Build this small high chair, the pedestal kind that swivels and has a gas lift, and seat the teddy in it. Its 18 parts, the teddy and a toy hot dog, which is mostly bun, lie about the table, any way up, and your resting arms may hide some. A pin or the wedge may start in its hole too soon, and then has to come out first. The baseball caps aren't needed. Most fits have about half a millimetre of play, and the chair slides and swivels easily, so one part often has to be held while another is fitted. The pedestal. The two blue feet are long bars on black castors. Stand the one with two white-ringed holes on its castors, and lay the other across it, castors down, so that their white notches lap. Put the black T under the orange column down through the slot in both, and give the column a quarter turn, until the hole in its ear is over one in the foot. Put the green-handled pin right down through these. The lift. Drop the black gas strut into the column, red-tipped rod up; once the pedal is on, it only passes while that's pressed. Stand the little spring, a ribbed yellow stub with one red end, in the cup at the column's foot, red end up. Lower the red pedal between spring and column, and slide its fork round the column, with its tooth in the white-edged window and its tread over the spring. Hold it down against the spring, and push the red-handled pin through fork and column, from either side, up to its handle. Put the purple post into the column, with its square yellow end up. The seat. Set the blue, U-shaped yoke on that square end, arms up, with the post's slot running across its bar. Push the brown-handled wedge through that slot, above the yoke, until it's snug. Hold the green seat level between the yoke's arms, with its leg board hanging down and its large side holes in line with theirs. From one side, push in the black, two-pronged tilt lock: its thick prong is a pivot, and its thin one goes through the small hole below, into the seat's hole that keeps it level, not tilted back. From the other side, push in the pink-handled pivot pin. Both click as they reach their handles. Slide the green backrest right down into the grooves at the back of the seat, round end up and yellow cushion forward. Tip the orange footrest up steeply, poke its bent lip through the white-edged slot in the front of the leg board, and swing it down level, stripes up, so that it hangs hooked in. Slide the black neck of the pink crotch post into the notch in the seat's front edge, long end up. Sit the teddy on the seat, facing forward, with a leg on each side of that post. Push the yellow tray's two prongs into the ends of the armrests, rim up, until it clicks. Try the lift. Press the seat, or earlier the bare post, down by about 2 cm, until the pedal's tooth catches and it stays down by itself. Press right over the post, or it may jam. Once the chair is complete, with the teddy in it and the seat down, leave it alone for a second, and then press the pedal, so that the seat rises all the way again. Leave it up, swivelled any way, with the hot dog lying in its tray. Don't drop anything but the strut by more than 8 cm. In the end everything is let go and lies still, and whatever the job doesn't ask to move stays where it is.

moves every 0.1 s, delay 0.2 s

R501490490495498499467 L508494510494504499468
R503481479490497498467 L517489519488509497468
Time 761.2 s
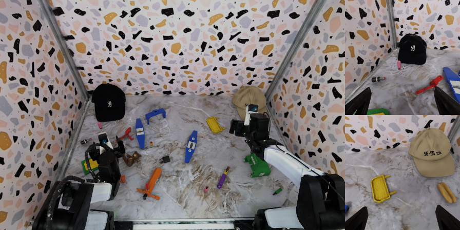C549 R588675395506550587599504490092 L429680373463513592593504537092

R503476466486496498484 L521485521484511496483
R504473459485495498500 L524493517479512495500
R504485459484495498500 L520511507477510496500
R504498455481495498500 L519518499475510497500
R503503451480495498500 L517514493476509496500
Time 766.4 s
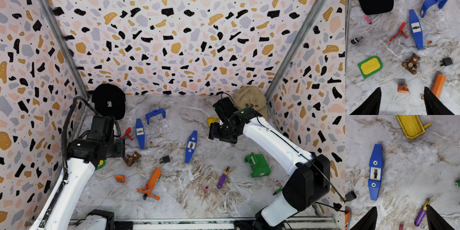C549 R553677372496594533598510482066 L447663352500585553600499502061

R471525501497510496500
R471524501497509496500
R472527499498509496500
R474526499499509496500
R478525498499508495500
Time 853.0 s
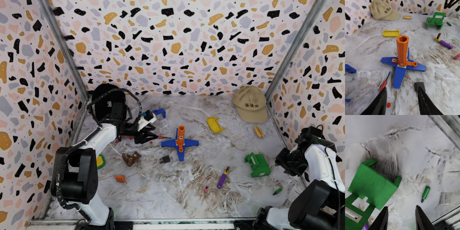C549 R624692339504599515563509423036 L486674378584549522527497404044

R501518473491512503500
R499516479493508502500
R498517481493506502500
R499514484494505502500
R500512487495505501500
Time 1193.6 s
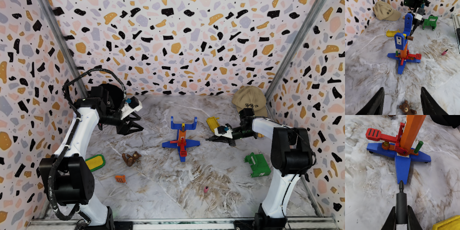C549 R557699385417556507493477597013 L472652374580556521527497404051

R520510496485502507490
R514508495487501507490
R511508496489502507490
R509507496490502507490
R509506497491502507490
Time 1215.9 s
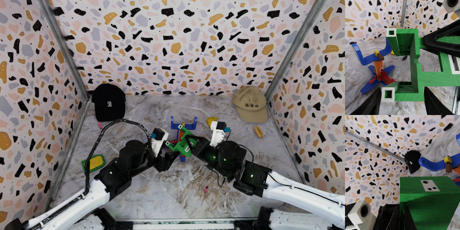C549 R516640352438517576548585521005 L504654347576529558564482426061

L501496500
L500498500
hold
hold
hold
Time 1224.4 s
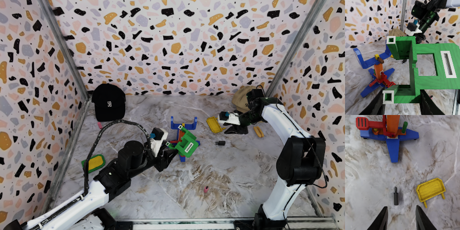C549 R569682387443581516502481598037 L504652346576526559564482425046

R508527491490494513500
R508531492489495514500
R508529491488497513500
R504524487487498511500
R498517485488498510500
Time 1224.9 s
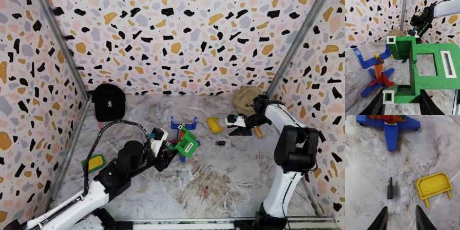C549 R577695391435575511499485599037 L504652346576526559564482425046

R495516484487499509500
R494516482486499508500
R495515482486500508500
R496512482487501507500
R496510482487501507500
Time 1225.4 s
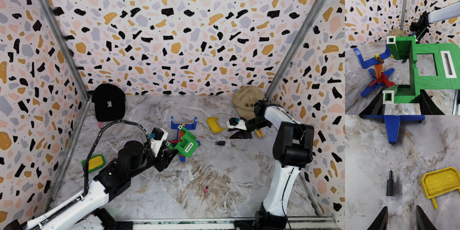C549 R578700391433574507497488599037 L504652346576526559564482425046

R496511482487501507500
R496513482486501507500
R496511482487501507500
R495507483488501507500
R495502483489501507500
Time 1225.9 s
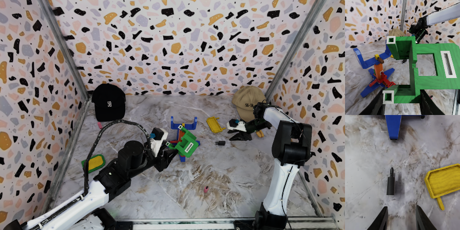C549 R578704391432573505498491600037 L504652346576526559564482425046

R494502483489501506500
R494502483489501506500
R494502483489501506500
R495502484489501505500
R496501486491501504500
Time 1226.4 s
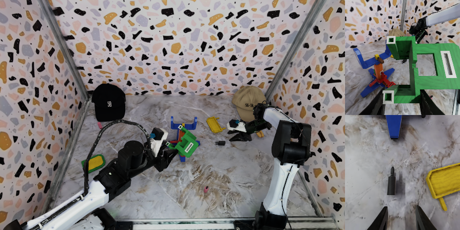C549 R578704390430572504498493600037 L504652346576526559564482425046

R497500490493500503500
R498499493496500502500
R499500496
hold
hold
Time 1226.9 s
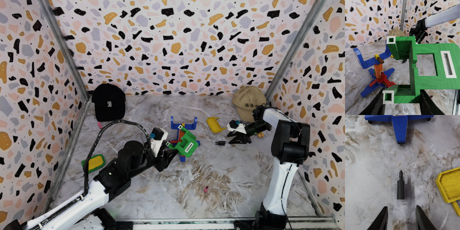C549 R577704386427569498499501600037 L504652346576526559564482425046

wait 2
R493507501501501499500
R487513502
R486513502
R485512504
R485511505503501499500
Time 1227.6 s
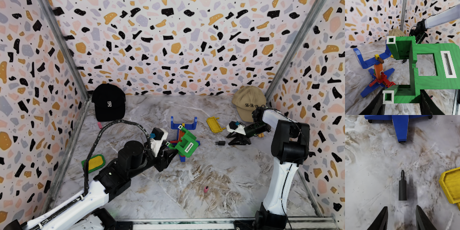C549 R575707386427569498499502600037 L504652346576526559564482425046

R487511504
R488509504
R491505505503501499500
R491504504
R491504503
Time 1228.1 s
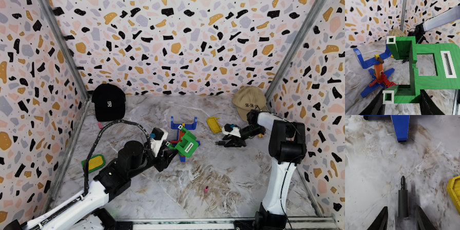C549 R572711386428569498500502600037 L504652346576526559564482425046

R490505502502500499500
R490505502
R492503502
R494502502
R496501502
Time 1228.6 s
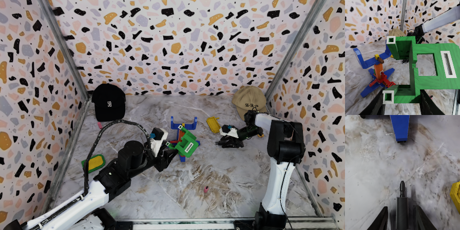C549 R569713386428570498499501600037 L504652346576526559564482425046

R496500502
R497500502
R496500501
R497500501
R498499502
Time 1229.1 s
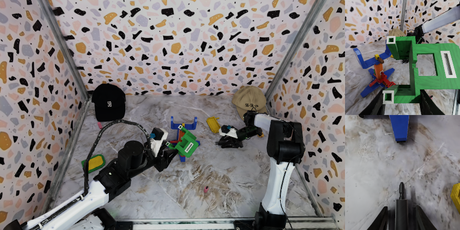C549 R569713386428570499500501600037 L504652346576526559564482425046

R500497502
R501497502
R501497501
R501497501
R501497501
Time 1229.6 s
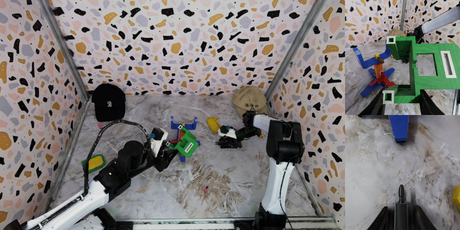C549 R568714386428570499500501600037 L504652346576526559564482425046

R501497501501499500468
R501497500501499500468
R501498500501499500486
R500498500501499500493
R500498500501499500493
R501499500500500500493
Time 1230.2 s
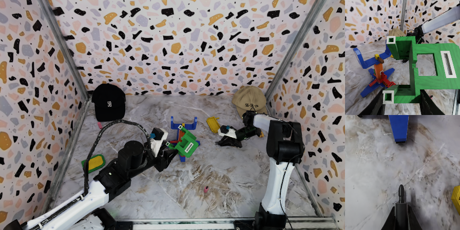C549 R568713386428570499499500600013 L504652346576526559564482425046

hold
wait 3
L501496504507502504490
L501491509514503508490
L503487513520504512490
L505482515524505513490
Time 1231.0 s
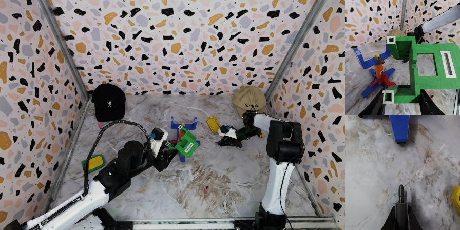C549 R568713386428570499499500600013 L504653347576527559564487424046

L507475515527506512490
L507467516529506511490
L508465516530506511490
L508465516529506511490
L507467516529505511490
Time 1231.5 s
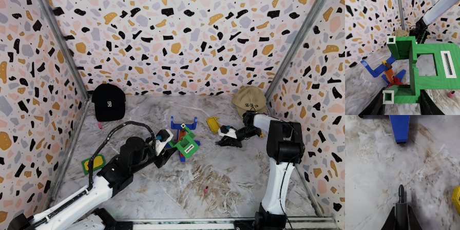C549 R568713386428570499499500600013 L505652352574526562559518421046

L506469516529505512490
L506470515529505512490
L507470516529505512490
L507470516529505512490
L507470516529504512490
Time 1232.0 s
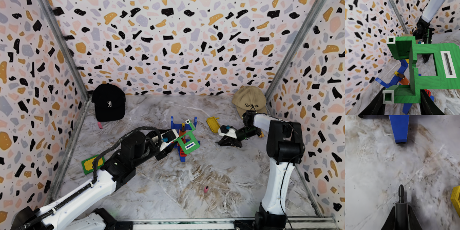C549 R568713386428570499499500600013 L506648357574521564549549428046

R501487499 L506471516529504512490
R502475499498501500490 L506472515529503512490
R496463500 L505473515527503511490
R490456501498502500490 L505474513525503510490
R486457499497502500490 L504475512523502509490
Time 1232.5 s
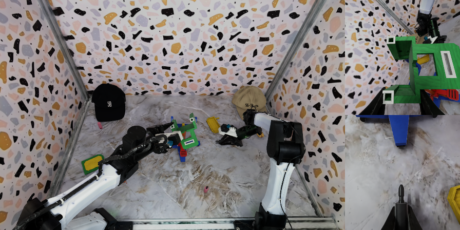C549 R568708387428570500499500600013 L507646362574515566534575444046

R481459497495503499490 L505476512522502508490
R479461495495503499490 L505478512521502508490
R479462495495503499490 L504478512520502508490
R480462494495503499490 L504479512520502508490
R479462494495504499490 L504480512521502507490
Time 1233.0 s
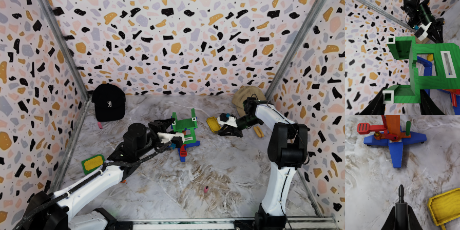C549 R561688389429570501501499600013 L507645367573511567521590462046

R479464492495504499490 L504481512521501507490
R478465490496504499490 L504484512520501508490
R478467491497504499490 L503486510520501508490
R480471492497504499490 L503487510518501507490
R485478494498503499490 L503488508515501505490
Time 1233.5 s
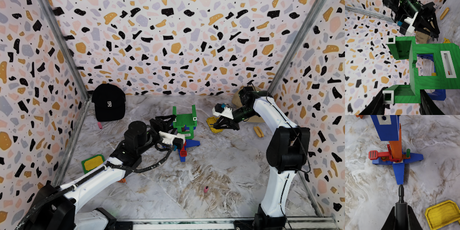C549 R552673386429570502503501600013 L507644371573507568509598481046

R487485495498503499490 L503493507513501504490
R488490496499502499490 L502497506511501503490
R487492497 L502501505509501502490
R488492499 L502504504507500502490
R491492500502501499490 L502504503506501502490
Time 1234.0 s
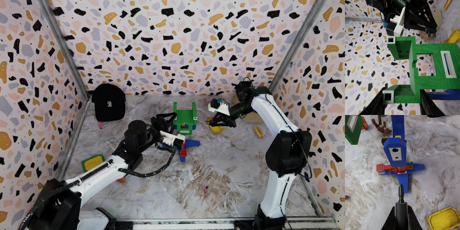C549 R546667384428570501504503600013 L507644373573503569504600492046

R493493501 L502503503506501501490
R493494502503500499490 L501503503505500501490
R492494502503500499490 L502504503505500501490
R492494502503500499490 L502503503504500501490
R495497502 L502501503503500500490
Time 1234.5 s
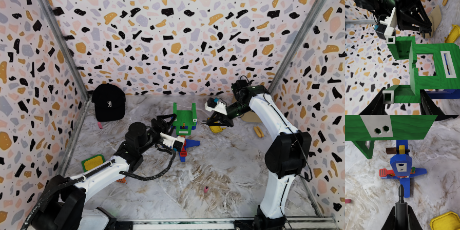C549 R543665383428569501504502600013 L507647373573502569500600497046

R498497503503501499490 L501500502
R499498504503501499490 L501499502
R499499504503501499490 L501500502
R500500505503501499490 L501500502
R499500505 L501500502
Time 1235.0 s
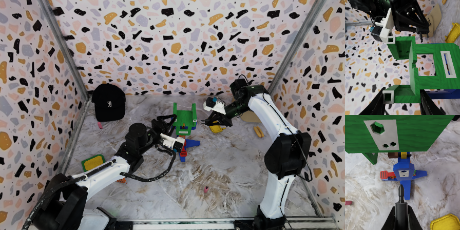C549 R542664382428569501504502600013 L507647374573501569500600499046

R499500504
R499501503
R500501502
R500502501
R500503500
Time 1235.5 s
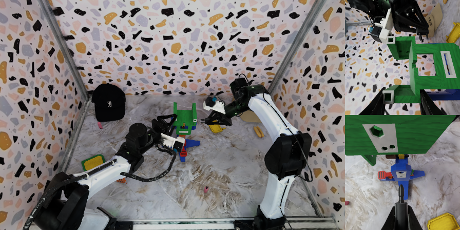C549 R542663384429570504504499600013 L508647374573500569500600500046

R500503499
R500503499
R500502499
hold
hold
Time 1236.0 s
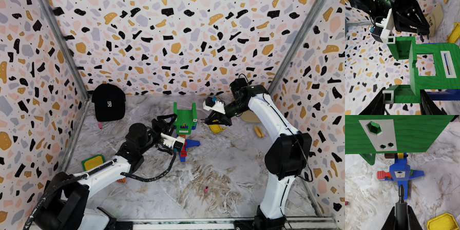C549 R542664384429570504504499600013 L508647374573499569500600500046

R499500499 L500504500
R498500500 L500507500500500500490
R497500500 L502510500
R496500500 L503509499
R496500500500499500490 L503508498
R496500501 L502506498
R496501501 L502506499502500499490
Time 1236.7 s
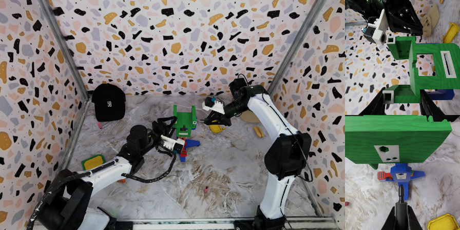C549 R541664383429570503504500600013 L508652374573501569500600499046

R496501502 L502507500
R497501502 L501507500
R498501502 L500507501
R499501503 L500507501
R500501503 L501507500
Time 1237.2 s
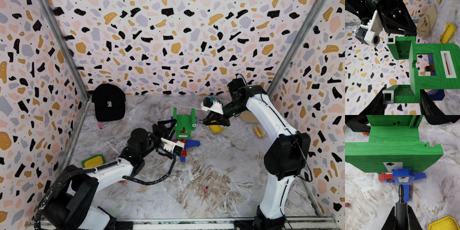C549 R539664383429570502503500600013 L508656374573501569500600499046

R500501502 L501507500
R500501502 L501506500
R500501502 L501502500
L501500503
L501498505
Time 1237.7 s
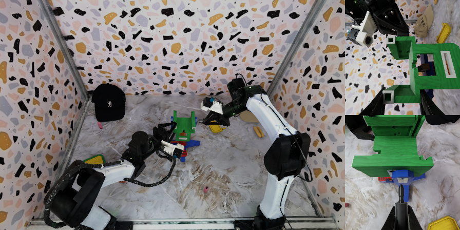C549 R539664383429570503503499600013 L508661375573501569499600499046

L500498505
L500496506
L501495508
L501495509
L501494509
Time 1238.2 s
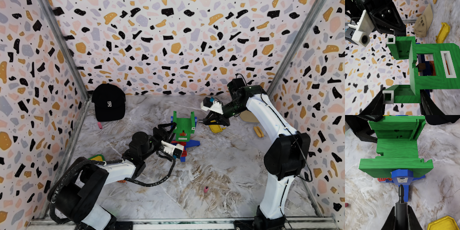C549 R539664383429570503503499600013 L508662376573500568500600500046

L501494507
L501494505
L501494505
L501494505
L501494505
L501495504
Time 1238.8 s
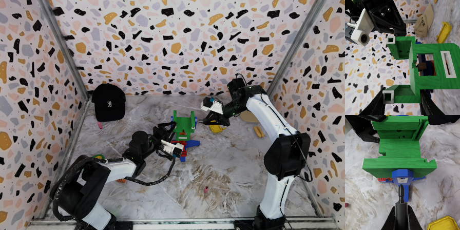C549 R539664383429570503503499600013 L508662377573500568500600500046

L500497502
hold
hold
hold
hold
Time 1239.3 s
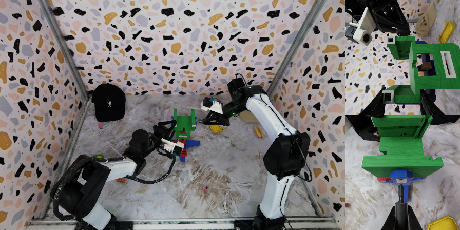C549 R539664383429570503503499600013 L508661378573499568501600500046

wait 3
L500499501
L499499501
hold
L499499501
hold
hold
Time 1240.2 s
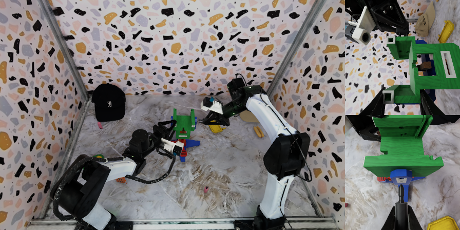C549 R539664383429570503503499600013 L508661378573500569500600500046

hold
hold
R498500500
R497500500499501499490
R497499500
R497500500
R498500499
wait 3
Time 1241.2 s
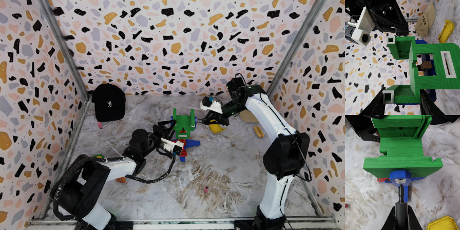C549 R539663384429570503504500600013 L508661378573499568500600500046

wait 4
R498500500
R496500500
R496500500
R498500500
hold
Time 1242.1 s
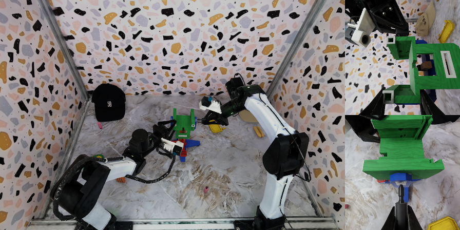C549 R537664383429571502504500600013 L508661378573499568500600500046

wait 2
R499500501
R497500501
R497500501
R497500501
R498500501
hold
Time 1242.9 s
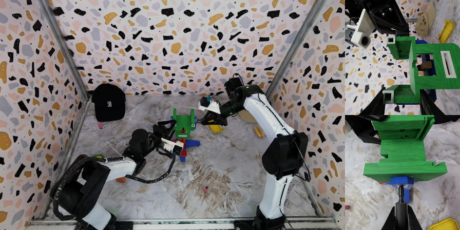C549 R537664383429571502504501600013 L508661378573499568500600500046

hold
R495499500 L503500498500501500490
R491498500500500501490 L506500496500503500490
R487498500 L507500495500504500490
R485498500500499502490 L508500493500504500490
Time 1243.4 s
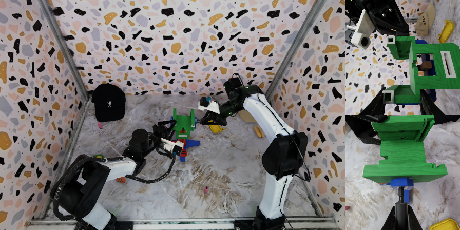C549 R535664383430571502504501600013 L508661378573499568500600500046

R484497499501499503490 L510500492500505500490
R483496498501498503490 L510500492500506500490
R484495496501497504490 L511500491500506500490
R484495494500496504490 L514500488500508500490
R484495494500496505490 L515500488500508500490
